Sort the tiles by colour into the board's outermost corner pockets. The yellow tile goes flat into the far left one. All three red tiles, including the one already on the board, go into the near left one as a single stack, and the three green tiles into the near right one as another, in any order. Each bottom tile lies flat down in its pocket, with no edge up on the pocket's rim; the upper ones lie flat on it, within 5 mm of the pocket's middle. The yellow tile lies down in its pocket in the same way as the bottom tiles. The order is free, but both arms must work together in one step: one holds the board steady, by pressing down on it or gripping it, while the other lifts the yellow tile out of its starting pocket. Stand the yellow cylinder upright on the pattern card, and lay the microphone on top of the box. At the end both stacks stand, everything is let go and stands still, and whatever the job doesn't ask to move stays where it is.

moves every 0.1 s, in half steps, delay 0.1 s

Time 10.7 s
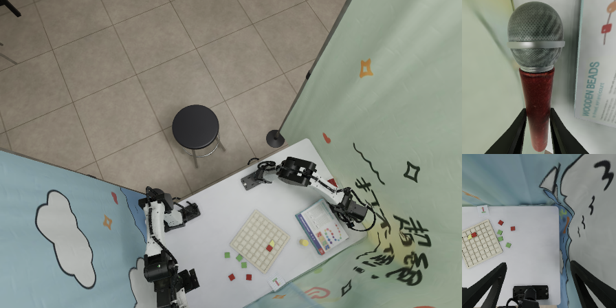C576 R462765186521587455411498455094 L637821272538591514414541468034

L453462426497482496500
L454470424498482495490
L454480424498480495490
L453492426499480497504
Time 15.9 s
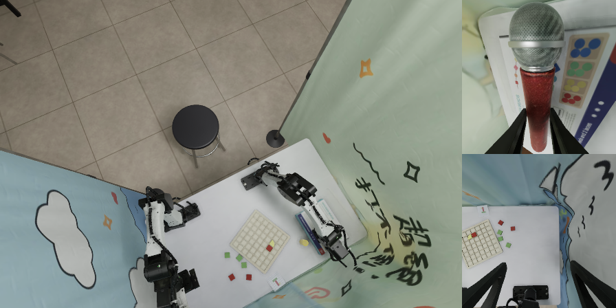C576 R462765186521587455411498455094 L619825243536591519420541456034

L500500500500500500500
hold
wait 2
L498502499500500500522
L498502499500500500522
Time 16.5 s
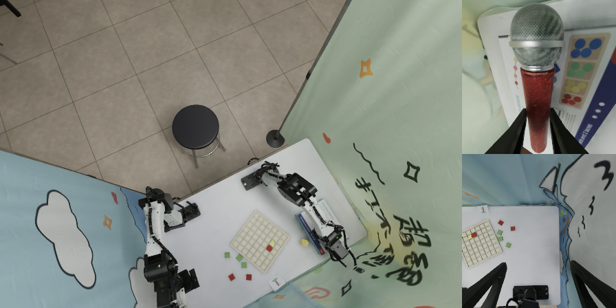C576 R462765186521587455411498455094 L619825243536591519420541456037

L496502498500500500514
L496502500
L496502500
L496502503
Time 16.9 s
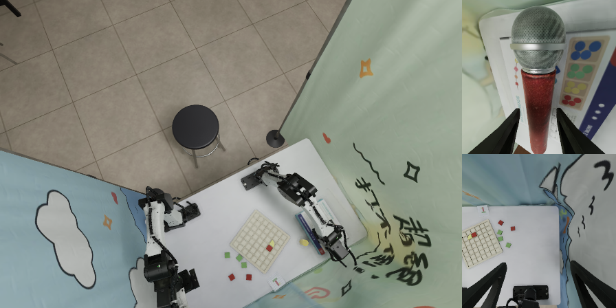C576 R462765186521587455411498455094 L619825242537591518420541456055

L496502503
L496502503
L495502502
L495502502
L496502503
L496502503
L496502503
L497502501
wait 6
L490482497
L483462493
L468432483497516505500
L455404474495530509500
L434402467492540511491
L417412465493542514491
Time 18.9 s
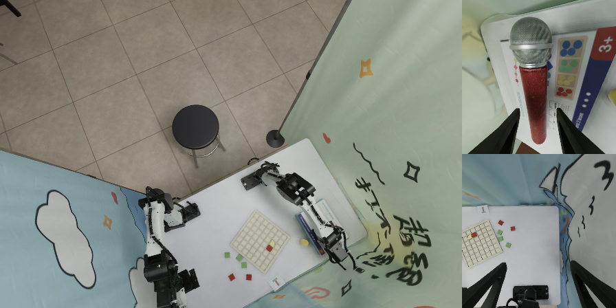C576 R462765186521587455411498455094 L616820240536592517417540461053

L407434467494542515495
L402458466497540519500
L402470466497540519500
L403476469495538518500
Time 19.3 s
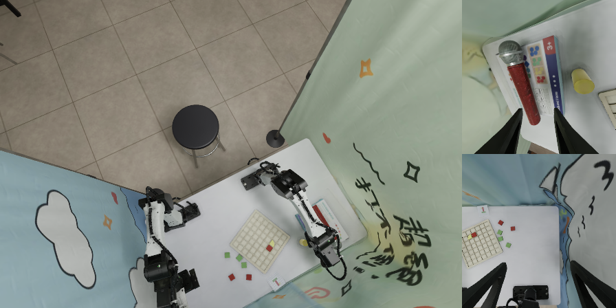C576 R462765186521587455411498455094 L604812234534594508409535476047

L401482473495538518500
L398492475497538519500
L399500478499538520500
L399506478501538519500
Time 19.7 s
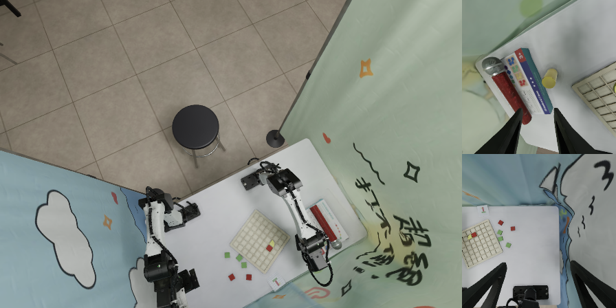C576 R462765186521587455411498455094 L592811228530595501405530492047

L399510478501538519500
L403508478500536518500
L404514476499538520500
L406518473499538520500
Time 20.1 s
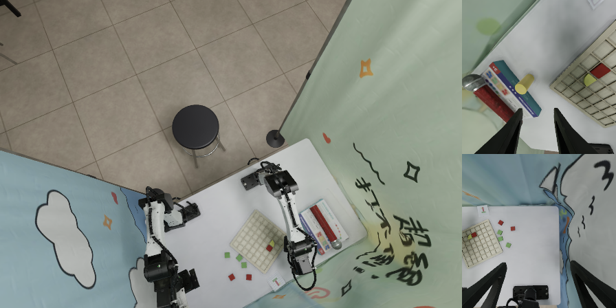C576 R462765186521587455411498455094 L578814224524597499403524510047

L409522470497536519500
L409530467499538520500
L410542468501538519500
L415548468503538520500
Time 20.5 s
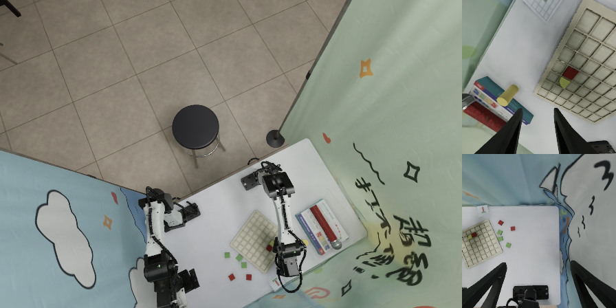C576 R462765186521587455411498455094 L566817220518598495405519526047

L424558473506538519500
L434556479506536519500
L446550483505532516500
L452542484503528515500
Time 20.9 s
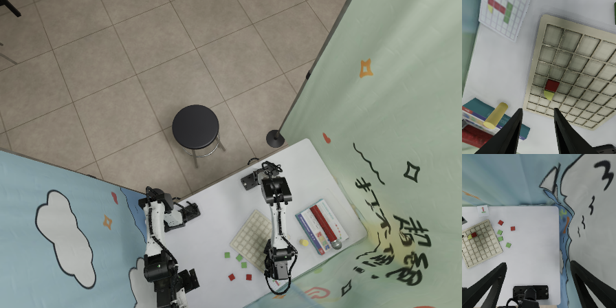C576 R462765186521587455411498455094 L557824217512599495410513542047

L461532488502522513500
L467532494504522514500
L472532497504522514500
L474534498506524514500
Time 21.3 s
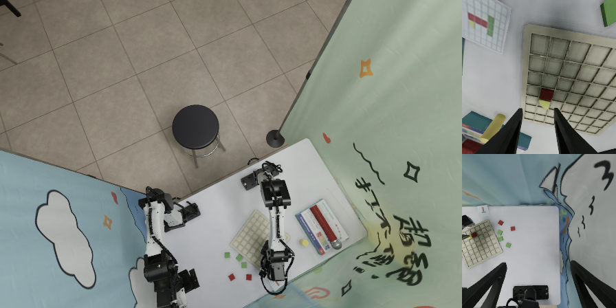C576 R462765186521587455411498455094 L554828215509599495414511549047

L475532500506524514500
L477532501506522514500
L478530502506522514500
L479528500505518512500
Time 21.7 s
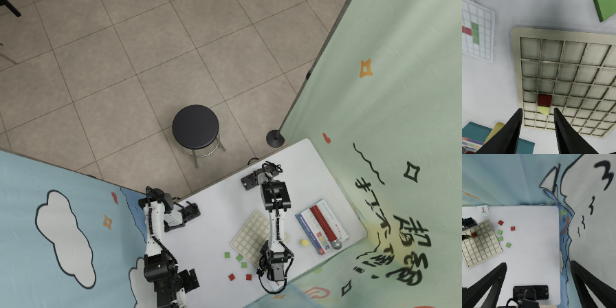C576 R462765186521587455411498455094 L553831214506600495418508557047

L481522501505514512500
L483516502503510511500
L485514503503508511500
L484514505503506511500
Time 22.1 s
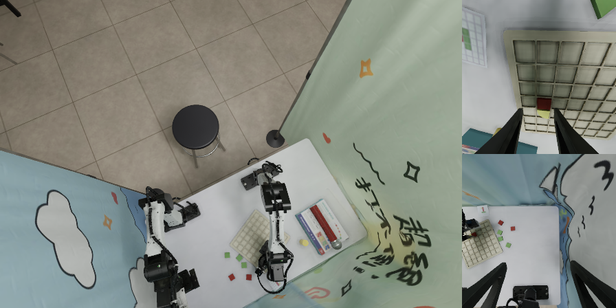C576 R462765186521587455411498455094 L552832214505600496421507560047

L484514505503506511500
L483514507504506509500
L484512505504506509500
L484512505504506509500
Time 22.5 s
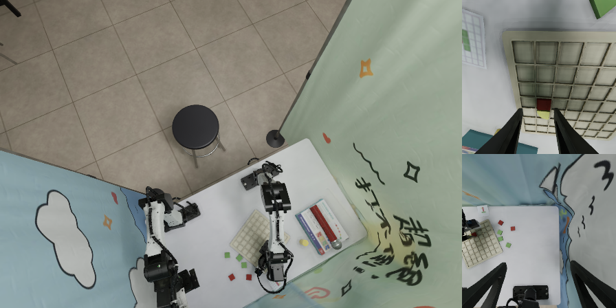C576 R462765186521587455411498455094 L552833214505600496421506561047

L486512506504504509500
L485512503504504509500
L486512506504504509500
L486512504504504509500
L486512504504504509500
L486510504504504509500
L484512505504504509500
L484512505504504509500
L484512505504504509500
L486512504504504509500
L486512504504504509500
L486510504504504509500
L488508505502504508500
L489506503502504508500
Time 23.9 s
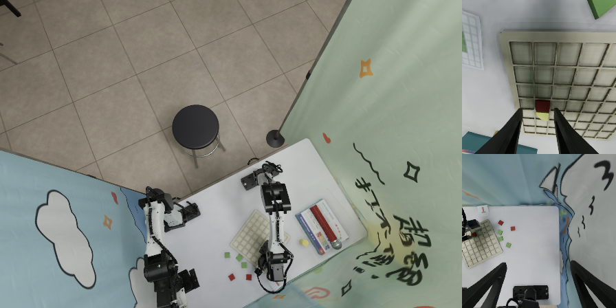C576 R462765186521587455411498455094 L552833214504600496421505561047

L489506503503504506500
L489506503503504506500
L489506503503504506500
L487508502503504504500
L486510501504506500500
L486512501504506500500
L486514501504504500500
L489516503506504501500
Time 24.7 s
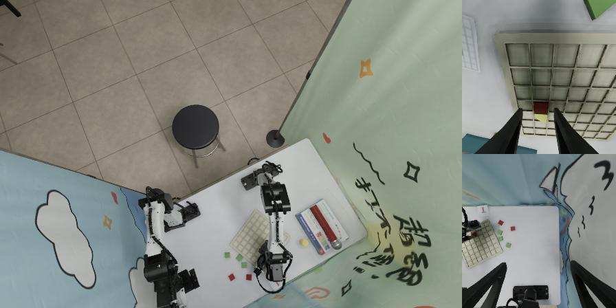C576 R462765186521587455411498455094 L551834214503600497422504562047

L494518503507502499500
L494518503506502501500
L494518503506502501500
L494518503506502501500
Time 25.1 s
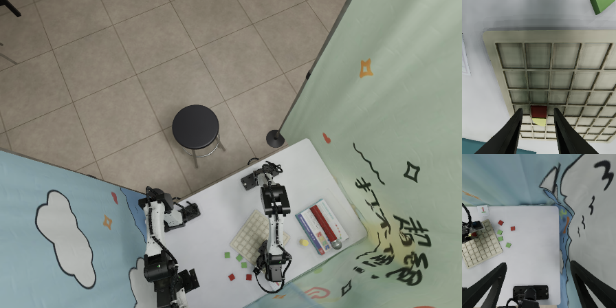C576 R462765186521587455411498455094 L550836215503600499422503562047

L494516503506502501500
L495518504506502501500
L500500500500500500500
hold
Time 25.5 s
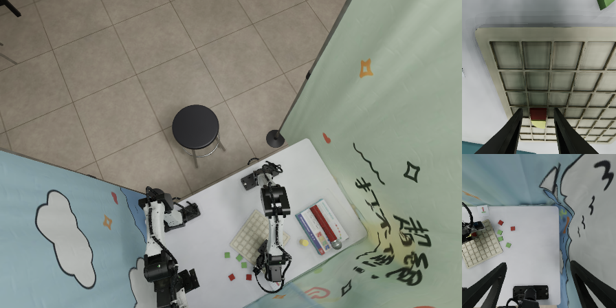C576 R462765186521587455411498455094 L550837215503600501422502562047

L500498500
L500496500
L499494502
L499492502
L499490502
L499490502
L499488502
L499486502
L499484502
L499482502
L499480502
L499478502
L499478502500500500470
L499478502500500500470
L499478502500500500483
L499478502500500500493
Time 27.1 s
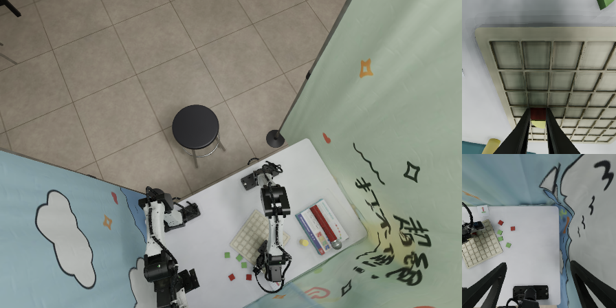C576 R462765186521587455411498455094 L550837215503600501422502562023

L499478502500500500493
L499478502500500500493
L499464497494500499490
L500452491487500500490
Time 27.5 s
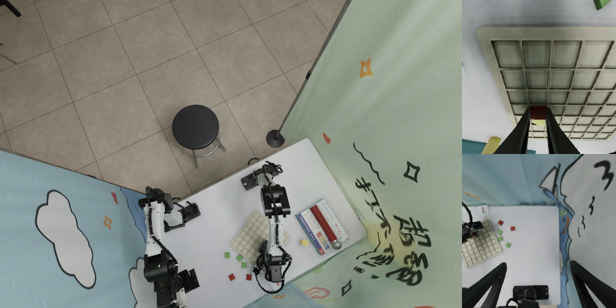C576 R462765186521587455411498455094 L550836215503600502422501562023

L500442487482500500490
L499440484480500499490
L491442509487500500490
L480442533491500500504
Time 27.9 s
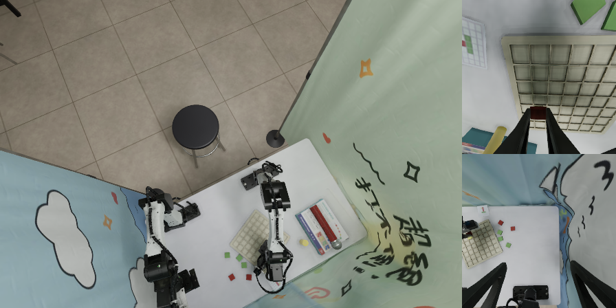C576 R462765186521587455411498455094 L550829215503600495422506562023

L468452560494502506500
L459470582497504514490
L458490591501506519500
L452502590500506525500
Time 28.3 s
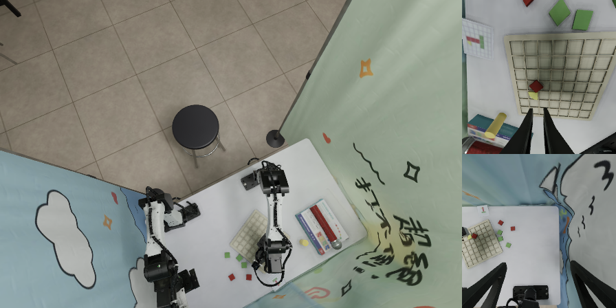C576 R462765186521587455411498455094 L547820222502599490423508563015

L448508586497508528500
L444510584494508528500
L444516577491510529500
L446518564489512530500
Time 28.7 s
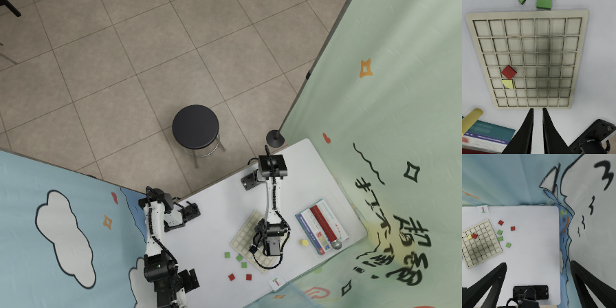C576 R462765186521587455411498455094 L542820238493599491423500564014

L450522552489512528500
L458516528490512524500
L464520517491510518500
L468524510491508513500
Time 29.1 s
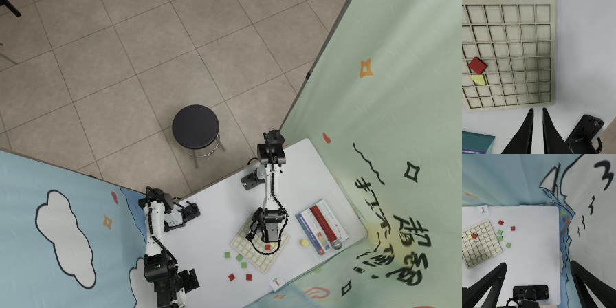C576 R462765186521587455411498455094 L537823249483598490425494566014

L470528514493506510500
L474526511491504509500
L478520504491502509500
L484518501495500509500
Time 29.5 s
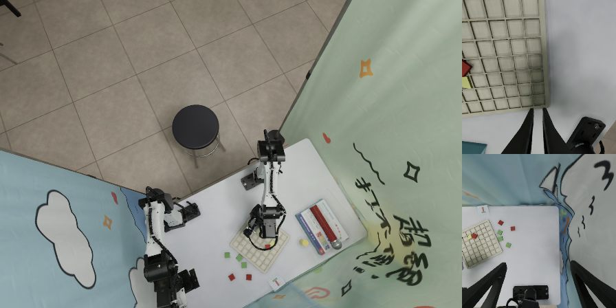C576 R462765186521587455411498455094 L535826252481598490427493568014

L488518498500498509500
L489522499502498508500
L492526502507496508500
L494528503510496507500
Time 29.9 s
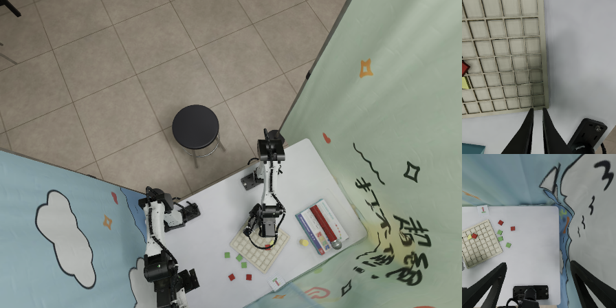C576 R462765186521587455411498455094 L535827253481598489427493568014

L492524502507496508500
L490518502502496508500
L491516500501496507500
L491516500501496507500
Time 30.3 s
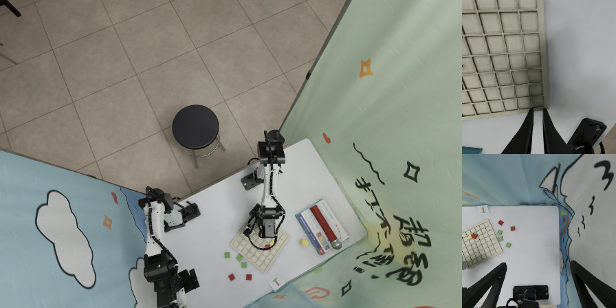C576 R462765186521587455411498455094 L535828253481598492427491568014

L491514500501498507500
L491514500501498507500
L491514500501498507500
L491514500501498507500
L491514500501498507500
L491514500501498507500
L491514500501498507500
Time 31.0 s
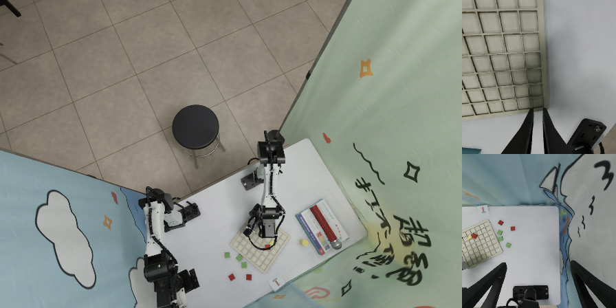C576 R462765186521587455411498455094 L535829253480598492427491567014

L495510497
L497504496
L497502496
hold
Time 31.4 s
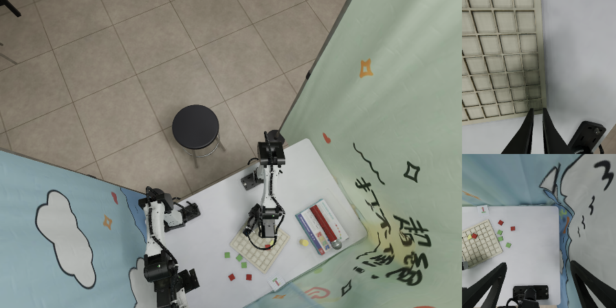C576 R462765186521587455411498455094 L534830253478597493427489567014

hold
L501502494500482500533
L503500490501466498533
L506498485504454497518
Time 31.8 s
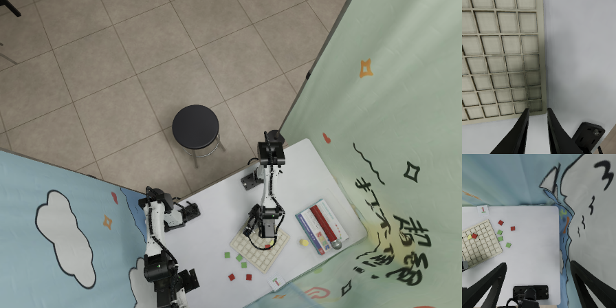C576 R462765186521587455411498455094 L534830253478597492424489564036

L508496481503448495500
L512494477504446493500
L515492472502446492500
L516490465501444489500
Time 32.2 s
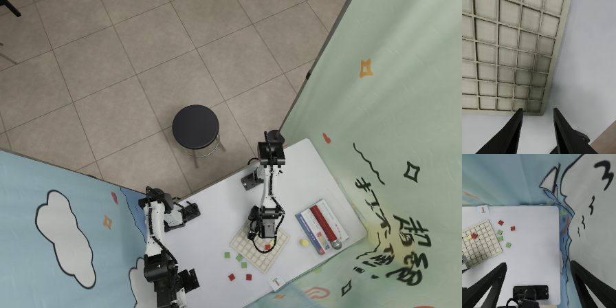C576 R462765186521587455411498455094 L534830252480597491411486543046

L516484457499444488500
L518478449498444487500
L520476445497444489500
L523478444497444489500
